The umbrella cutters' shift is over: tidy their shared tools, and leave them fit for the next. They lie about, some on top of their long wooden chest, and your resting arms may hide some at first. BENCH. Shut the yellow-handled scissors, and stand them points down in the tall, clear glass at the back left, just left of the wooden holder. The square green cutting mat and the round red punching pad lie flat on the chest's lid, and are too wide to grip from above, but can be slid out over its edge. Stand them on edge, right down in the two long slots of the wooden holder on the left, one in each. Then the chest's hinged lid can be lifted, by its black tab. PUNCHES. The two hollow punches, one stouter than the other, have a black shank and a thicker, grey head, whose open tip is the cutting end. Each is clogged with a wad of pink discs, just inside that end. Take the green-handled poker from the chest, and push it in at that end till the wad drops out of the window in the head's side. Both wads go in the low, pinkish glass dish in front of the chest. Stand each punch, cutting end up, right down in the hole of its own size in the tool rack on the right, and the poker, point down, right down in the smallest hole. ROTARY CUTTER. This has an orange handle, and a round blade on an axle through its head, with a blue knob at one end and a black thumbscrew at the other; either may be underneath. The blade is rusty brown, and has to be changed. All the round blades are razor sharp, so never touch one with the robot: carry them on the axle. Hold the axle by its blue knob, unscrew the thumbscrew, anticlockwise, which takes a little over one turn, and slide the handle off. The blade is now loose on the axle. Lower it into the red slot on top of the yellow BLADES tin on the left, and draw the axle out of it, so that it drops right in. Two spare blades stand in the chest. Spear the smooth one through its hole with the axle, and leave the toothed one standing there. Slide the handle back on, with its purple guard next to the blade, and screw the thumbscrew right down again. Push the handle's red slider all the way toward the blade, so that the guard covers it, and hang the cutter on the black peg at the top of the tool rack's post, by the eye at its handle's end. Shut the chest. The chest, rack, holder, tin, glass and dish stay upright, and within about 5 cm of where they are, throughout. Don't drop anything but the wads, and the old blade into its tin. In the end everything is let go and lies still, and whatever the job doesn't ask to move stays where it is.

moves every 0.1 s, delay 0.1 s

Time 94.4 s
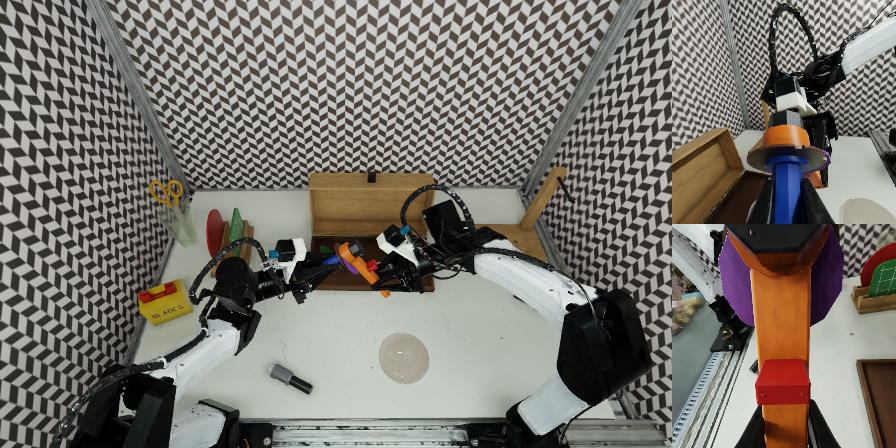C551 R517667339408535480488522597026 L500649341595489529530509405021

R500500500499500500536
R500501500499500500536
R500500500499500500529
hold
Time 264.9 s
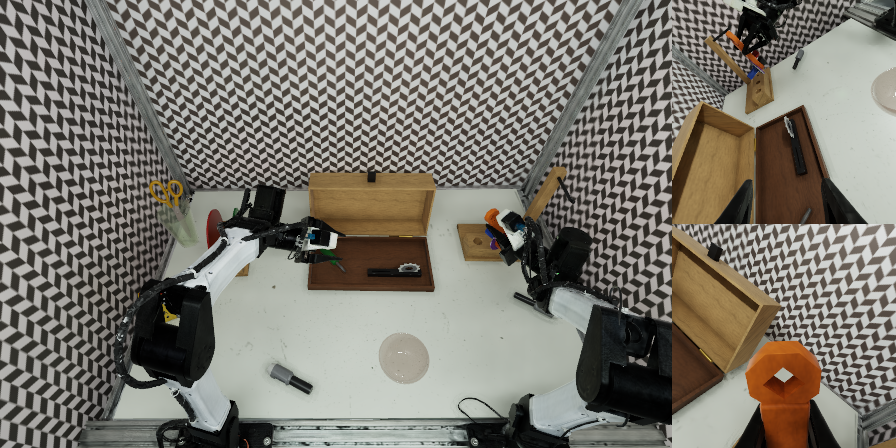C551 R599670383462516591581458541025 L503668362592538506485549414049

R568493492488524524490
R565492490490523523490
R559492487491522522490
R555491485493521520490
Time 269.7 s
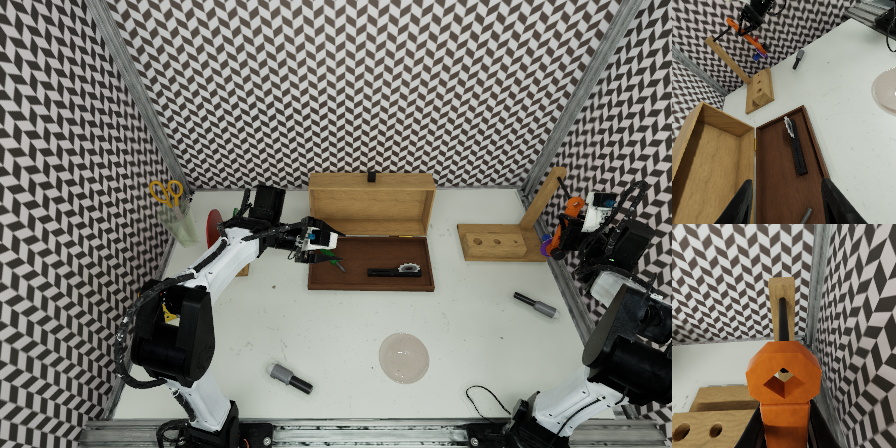C551 R641671387504526596600501495026 L503668362592538506485549414049

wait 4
R501499500
R501499501
R500500502
R500500502
R501501503
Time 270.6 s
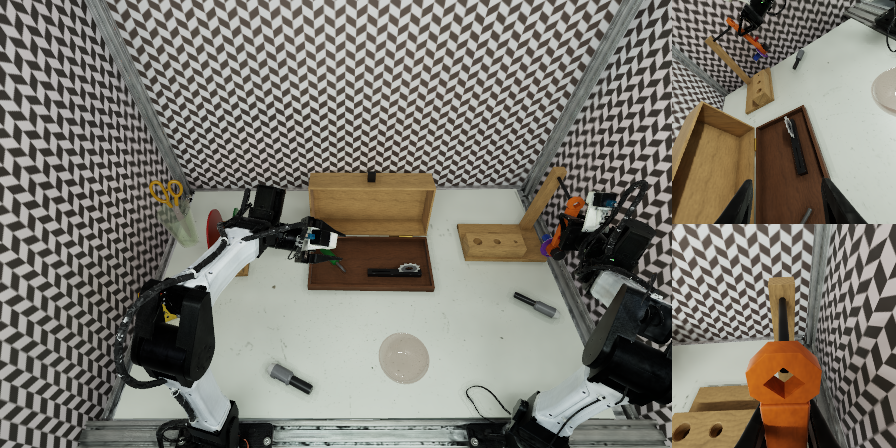C551 R641671387504526597600501495026 L503668362592538506485549414049

R500502504
R500502504
R500502504
R499501505
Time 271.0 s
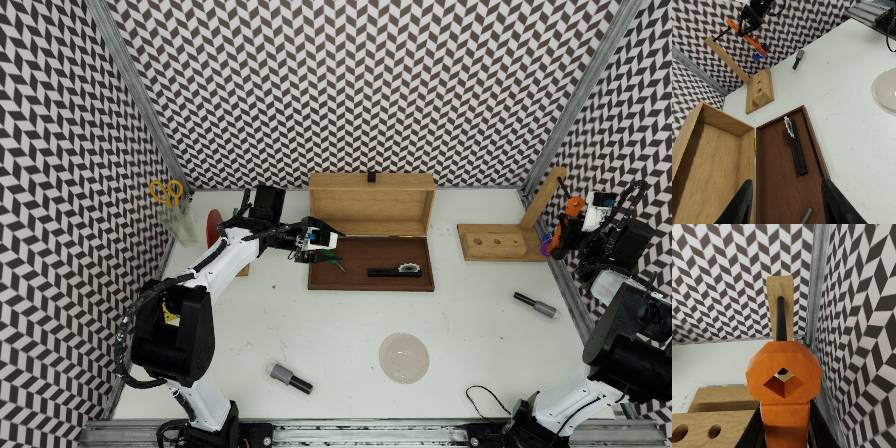C551 R642672388504526596600501495026 L503668362592538506485549414049

R499501506
R499501507
R499501507
R499501508
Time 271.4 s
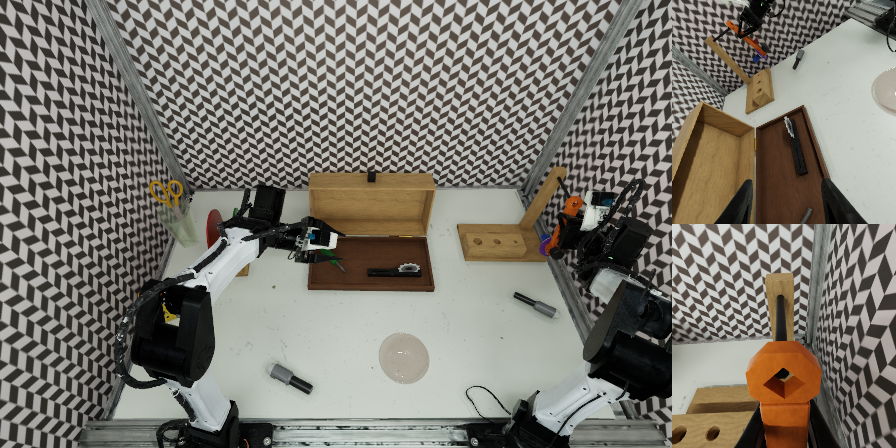C551 R642673389504527596600501495026 L503668362592538506485549414049

R499500507
R499500506
R499499504
R499498503
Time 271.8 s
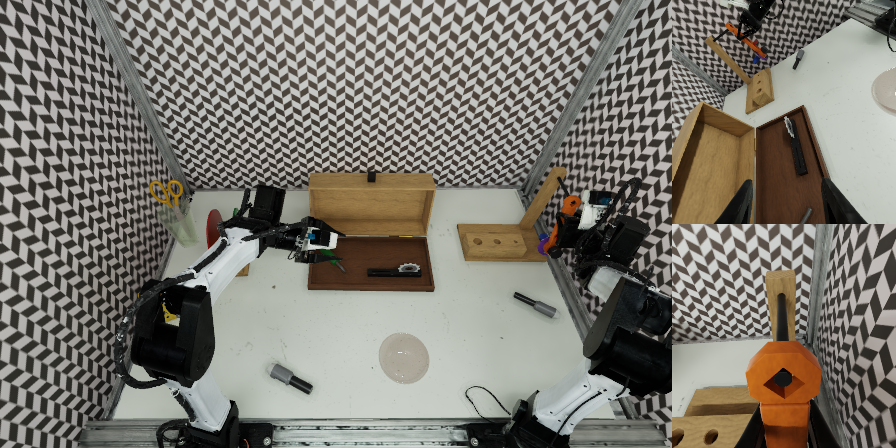C551 R642673391504527596600501496026 L503668362592538506485549414049

R500498503
R499498503
R500498502
R500498501
hold
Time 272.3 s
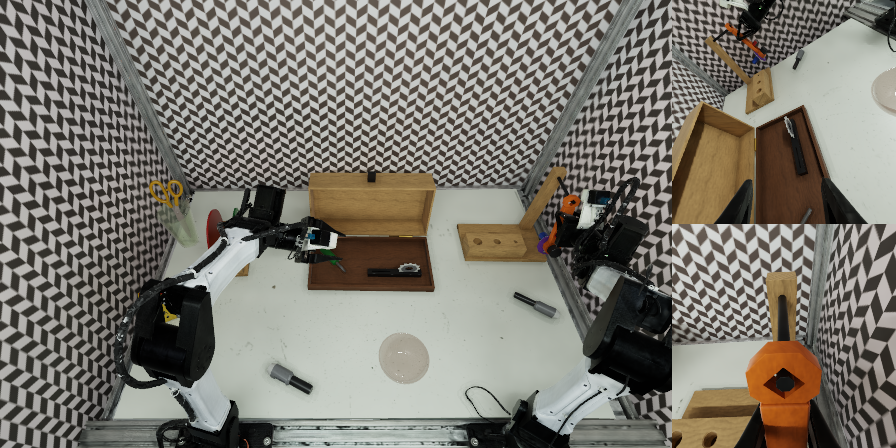C551 R642673391504526596600500496026 L503668362592538506485549414049

hold
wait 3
R500501501
R500501502
R500500504501500500490
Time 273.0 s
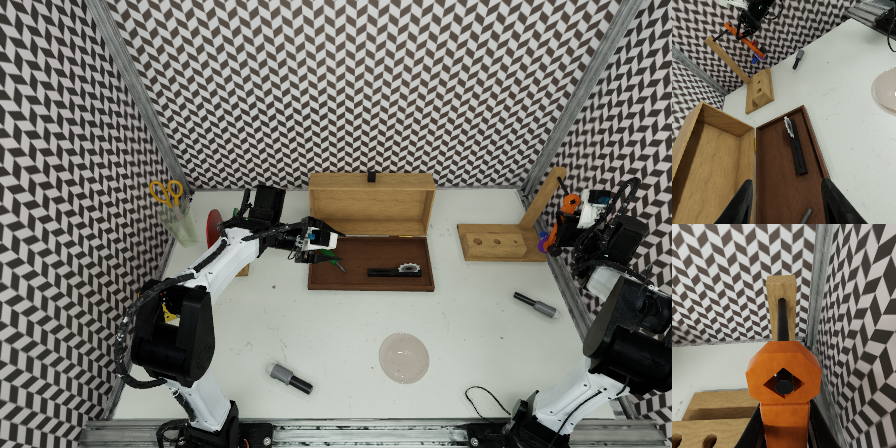C551 R642673391504526597600500495026 L503668362592538506485549414049

R500498505502500500490
R500497507503500500490
R500497507504500499490
R500497508505500499490
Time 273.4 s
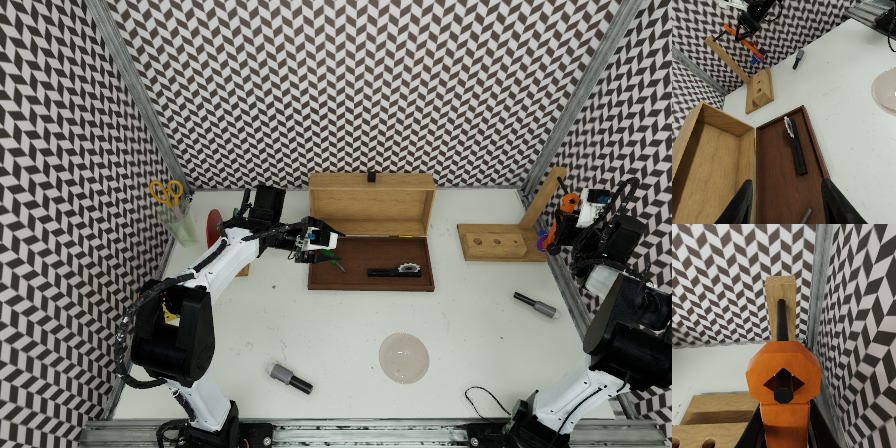C551 R642673393504524597600501495026 L503668362592538506485549414049

R500497508505500499490
R500495508507500499490
R500492508508500499490
R500490508509500499490
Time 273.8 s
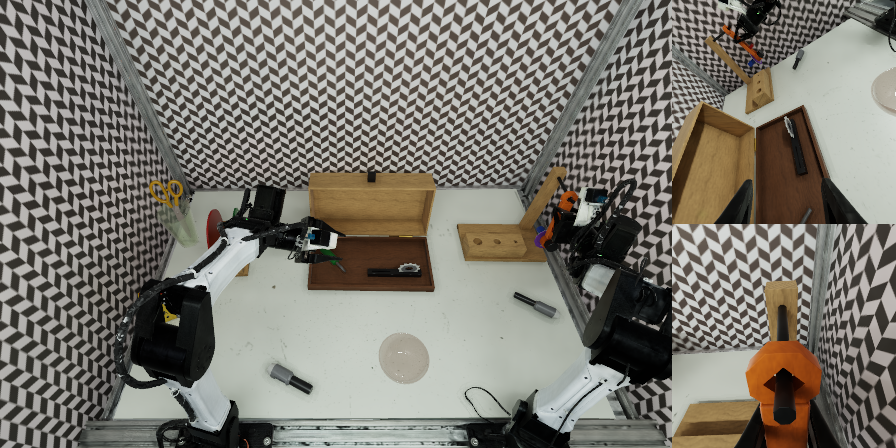C551 R642673395504520598600501496026 L503668362592538506485549414049

R500491507510500499490
R500493505510500499490
R500494504511500499490
R499498502510500499490
